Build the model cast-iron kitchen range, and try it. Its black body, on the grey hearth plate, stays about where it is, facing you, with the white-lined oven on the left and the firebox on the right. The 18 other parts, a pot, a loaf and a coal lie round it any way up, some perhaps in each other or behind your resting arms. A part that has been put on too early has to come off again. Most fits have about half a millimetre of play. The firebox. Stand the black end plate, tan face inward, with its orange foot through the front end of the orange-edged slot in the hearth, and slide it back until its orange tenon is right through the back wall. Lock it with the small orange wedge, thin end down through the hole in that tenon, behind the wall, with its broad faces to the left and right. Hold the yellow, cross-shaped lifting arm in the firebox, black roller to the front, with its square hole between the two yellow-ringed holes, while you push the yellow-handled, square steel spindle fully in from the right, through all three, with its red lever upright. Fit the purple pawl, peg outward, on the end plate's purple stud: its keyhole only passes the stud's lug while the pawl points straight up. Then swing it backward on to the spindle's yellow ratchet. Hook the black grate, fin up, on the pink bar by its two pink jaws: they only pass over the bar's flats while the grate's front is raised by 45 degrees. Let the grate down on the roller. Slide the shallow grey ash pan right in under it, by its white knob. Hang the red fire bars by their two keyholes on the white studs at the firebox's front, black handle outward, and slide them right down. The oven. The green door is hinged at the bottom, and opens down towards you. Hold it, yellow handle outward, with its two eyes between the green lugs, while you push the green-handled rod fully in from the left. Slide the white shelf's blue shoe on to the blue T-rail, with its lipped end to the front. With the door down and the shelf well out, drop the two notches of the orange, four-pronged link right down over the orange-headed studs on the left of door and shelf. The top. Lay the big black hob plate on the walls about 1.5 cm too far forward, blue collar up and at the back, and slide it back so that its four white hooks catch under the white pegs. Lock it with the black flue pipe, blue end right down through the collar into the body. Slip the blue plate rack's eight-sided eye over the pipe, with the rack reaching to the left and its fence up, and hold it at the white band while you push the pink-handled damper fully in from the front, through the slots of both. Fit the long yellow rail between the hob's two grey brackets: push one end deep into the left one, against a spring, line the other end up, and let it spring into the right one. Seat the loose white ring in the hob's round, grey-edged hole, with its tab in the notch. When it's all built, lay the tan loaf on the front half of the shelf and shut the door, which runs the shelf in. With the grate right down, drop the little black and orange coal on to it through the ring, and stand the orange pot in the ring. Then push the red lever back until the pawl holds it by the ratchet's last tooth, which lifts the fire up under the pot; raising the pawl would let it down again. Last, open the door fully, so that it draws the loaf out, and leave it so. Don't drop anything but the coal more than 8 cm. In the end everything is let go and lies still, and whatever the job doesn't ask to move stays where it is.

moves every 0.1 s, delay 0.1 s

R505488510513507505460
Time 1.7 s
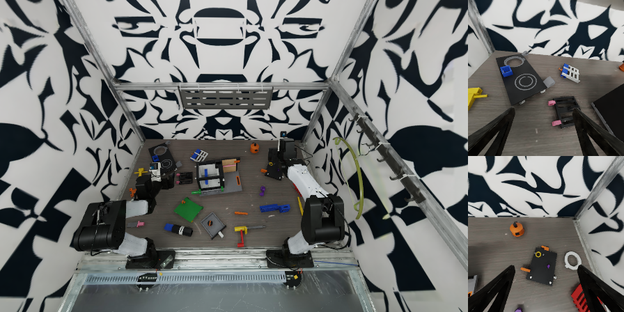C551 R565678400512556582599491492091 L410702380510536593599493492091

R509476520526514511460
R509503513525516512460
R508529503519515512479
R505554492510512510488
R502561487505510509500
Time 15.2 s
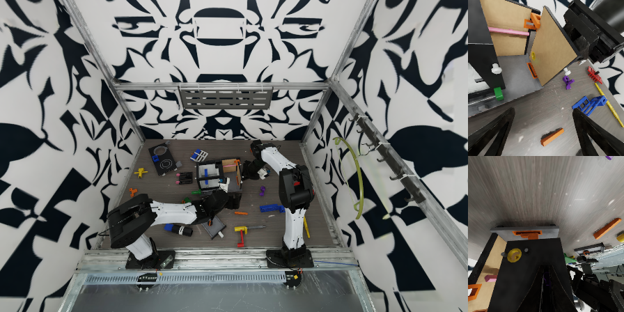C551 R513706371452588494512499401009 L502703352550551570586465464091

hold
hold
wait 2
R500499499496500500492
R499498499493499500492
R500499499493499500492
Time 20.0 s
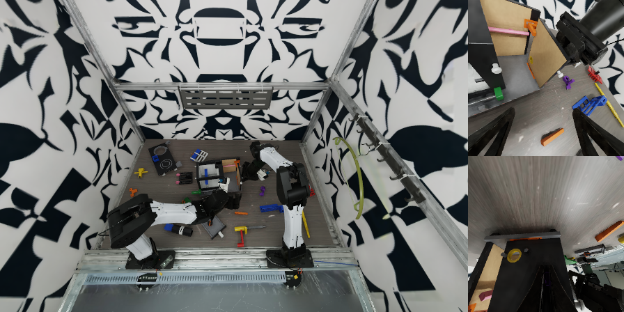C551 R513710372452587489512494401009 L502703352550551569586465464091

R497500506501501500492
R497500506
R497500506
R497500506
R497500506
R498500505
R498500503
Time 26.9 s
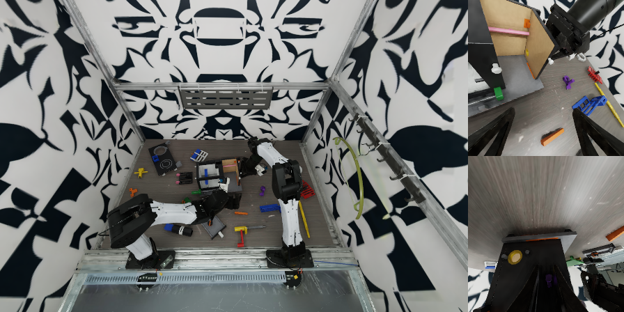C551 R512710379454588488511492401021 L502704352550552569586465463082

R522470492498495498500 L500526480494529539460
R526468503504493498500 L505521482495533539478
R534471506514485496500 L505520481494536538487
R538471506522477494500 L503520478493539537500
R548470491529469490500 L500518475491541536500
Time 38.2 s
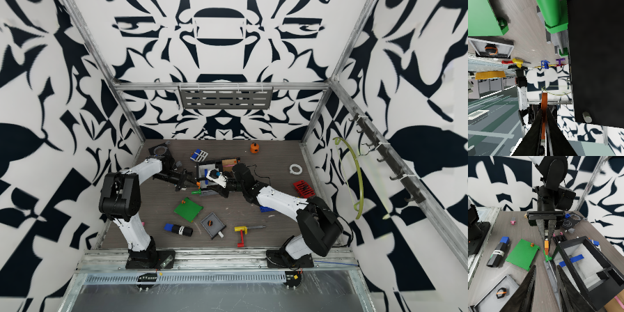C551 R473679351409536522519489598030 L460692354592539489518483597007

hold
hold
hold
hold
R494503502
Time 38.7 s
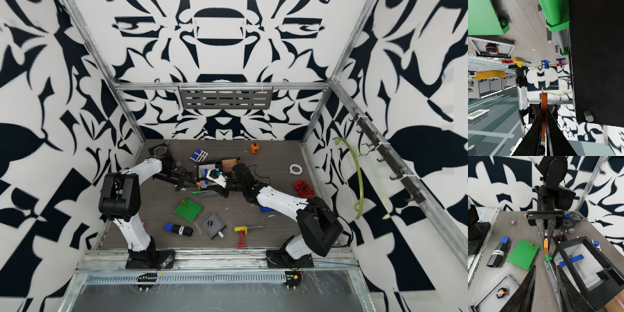C551 R473679351409536522519489598030 L460692354592539489518484597007

R489505503
R486505504
R490499505
R492495506502500501500
R492493506503500501500
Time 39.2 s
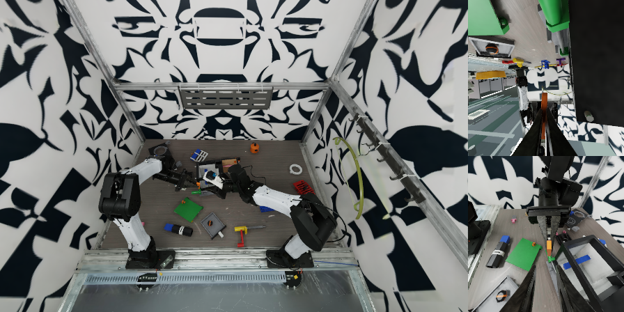C551 R470683351410538520518491598030 L460692354592539489519483597007

R491495506503500501500
R491499505
R491500505
R492498505
R495495504503500501500
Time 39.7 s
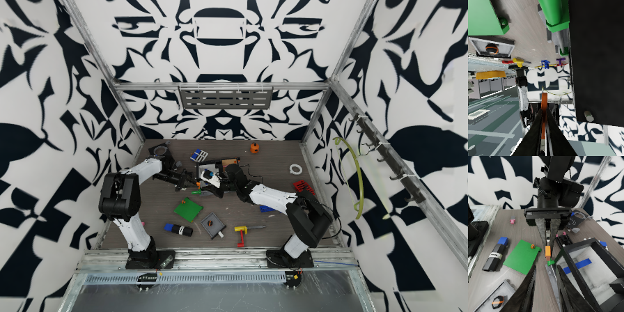C551 R467684352410539520517491598030 L460692354592539489519483597007

R497493504503500502500
R498493503503501502500
R499494503
R499495503
R499496502
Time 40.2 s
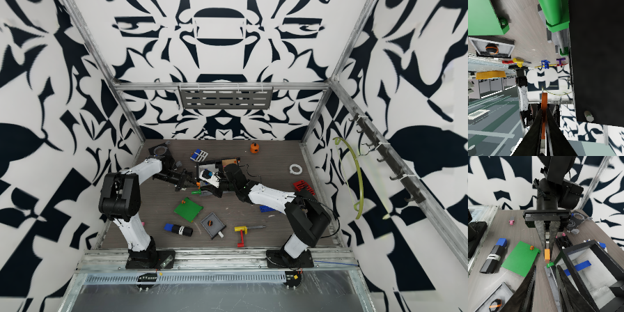C551 R466683352410538521518490598030 L460692354592539489519483597007

R500497501
hold
hold
hold
R497501501
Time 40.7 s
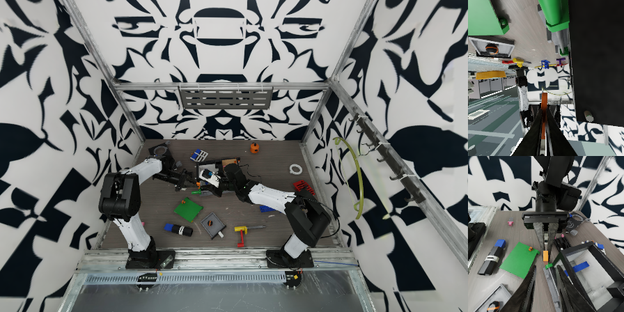C551 R466682353409537521519489598030 L460692354592539489519483597007

R494503502
R491503502
R490504502
R491504503
R491504503
R493503503
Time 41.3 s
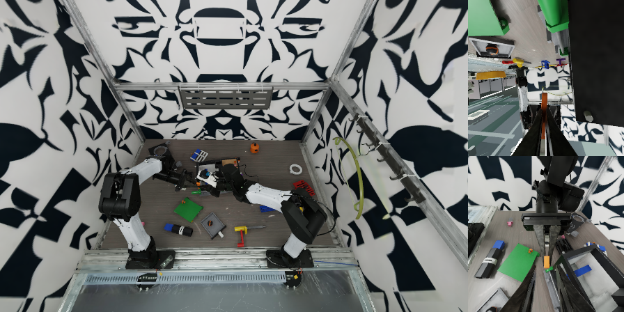C551 R463683353409537521518488598030 L460692354591539489519483597007

R496502502
R498501501
R499501502
R499501501
R499501501
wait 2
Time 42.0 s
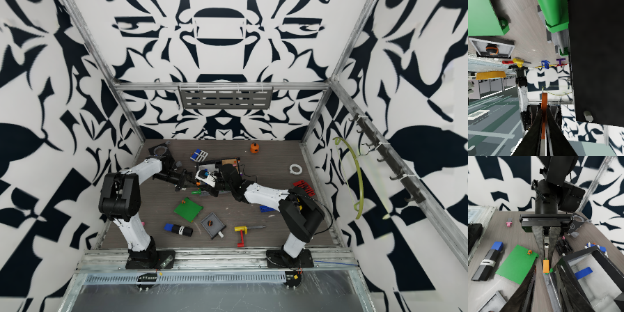C551 R461684354409536521518488598030 L460692354591539489519483597007

hold
R500501500499500500471
R500501500499500500471
R500501500499499500488
R500501501500500499495
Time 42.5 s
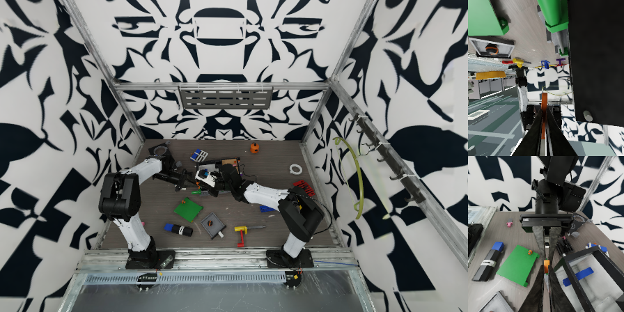C551 R461684354409537521518489598007 L460692354591539489519483597007

R500500501500500499495
R500500501500500500495
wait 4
L500500500500500500514
L500500500500500500512
L500500500500500500510
hold
hold
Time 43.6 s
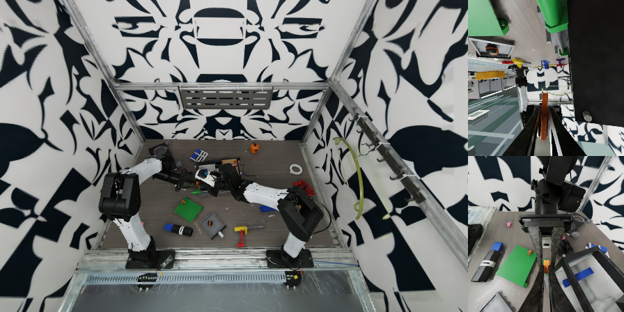C551 R461684354409537521518489598007 L460692354591539489518483597019

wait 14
R508499501495504495494 L493496492498502500500
R514497504490508490494 L485492485497504501500
R518484514489514490494 L477488488498505500500
R518468525491519493494 L470486493500504500500
R526465538492527495494 L470485507512504498500
R533471546490534494494 L474485516523505497500
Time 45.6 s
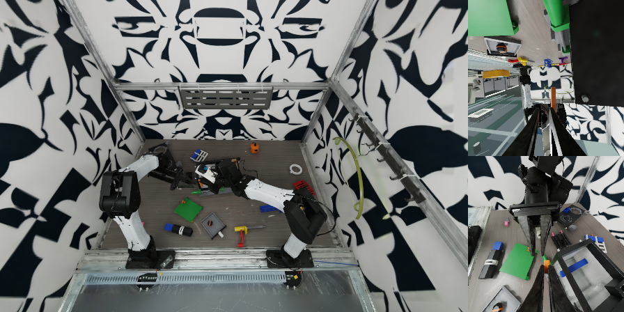C551 R464679357414544526527495596007 L454689354591539486522482596019

R542478556489540494494 L487484521534509497500
R547480563490545495494 L497484523541512497500
R553485568491547497494 L504485524545514499500
R556494569492549497494 L505486528549514499500
R556506564492546497494 L508488532552515501500
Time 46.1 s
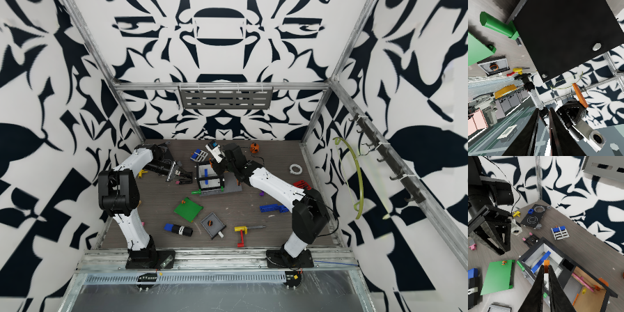C551 R478666378435548558567501574007 L450682363591541494530444577019

R555512558493543498494 L509487534553515501500
R550512548495537498494 L510486537555516503500
R545508542497532499494 L510486538555516504500
R538506534499527499494 L512486540556516506500
R533505529500523500494 L513487541555516507500
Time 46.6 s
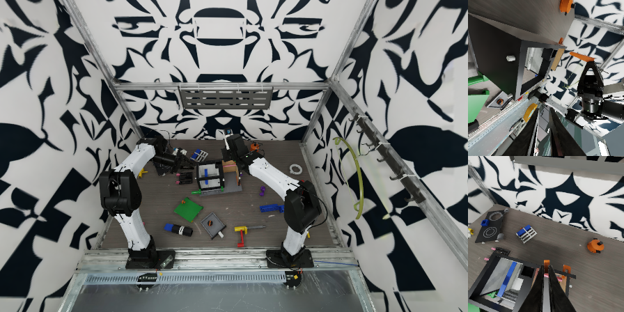C551 R495670398466553577592504538007 L454677374590544502542413526019

R526506524500519500494 L515487542556515508500
R521506521501515500494 L517487543556515509500
R515506518502511500494 L519486544557515511500
R510505515504508501494 L521483546558514512500
R506515508501506500494 L525482547559513513500
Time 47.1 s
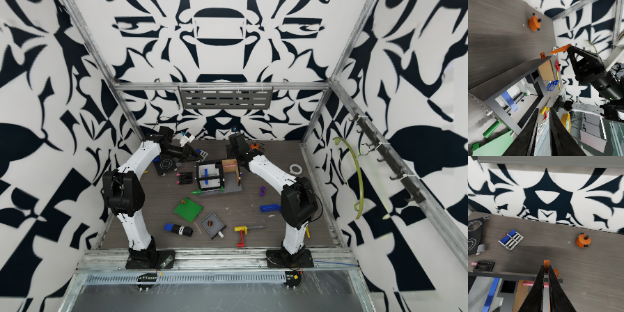C551 R502672404479554582597505523007 L462673385587548512549420466019

R506529501498505497494 L528482548558512514500
R506529500497504496494 L533487541552510512500
R505521501498504497494 L537490535547509509500
R504509505500504498494 L529508520530507506500
R504504505501504499494 L519528507515505505500
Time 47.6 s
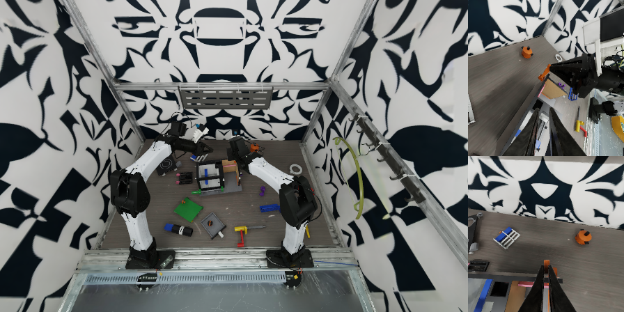C551 R503678404480555581598504521007 L476670394583550524548458423019

R504504505500504499494 L507526505508502503500
R505505505500504498494 L502516507507501502500
R503505504500503498494 L500501511508500500500
R502502503 L500495511509500499500
R501499502 L500495510508500499500
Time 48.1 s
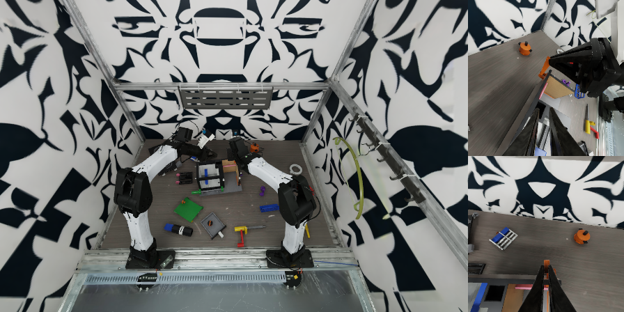C551 R504680404483555581598503519007 L479678393582553523547462420019

R501496501 L500495510508500499500
R500496501 L499496509507500499500
R499496501 L499498506505500500500
R499496500 L500500503
R499496501
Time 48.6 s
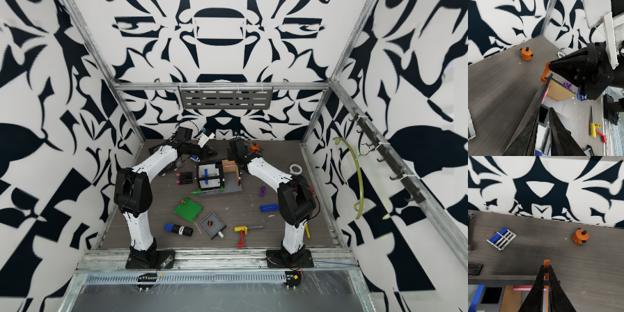C551 R505680405484555582598502518007 L480676395582551526546467418019

R499497501
R499497500
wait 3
R501501497
R502502495501500499494
R503503494
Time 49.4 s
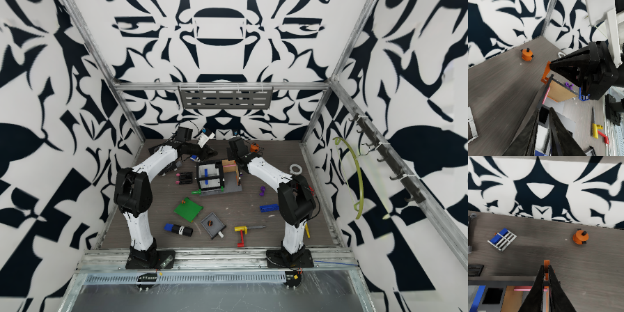C551 R505680405484555582598502518007 L480676395582550526546468417019

R505505491501501497494
R506505489501501496494
R505502489501501497494
R503497490
R502494492
